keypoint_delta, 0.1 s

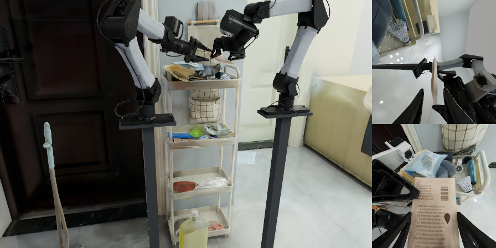R 147 123 1143, -44 61 66, 89 19 42, 84. L 93 116 1168, 95 28 16, 30 -95 -11, 37. Camera 574, 0 34 94, 100 0 0

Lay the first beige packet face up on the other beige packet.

R500500500504501502496499498 L501499501499503501503494502
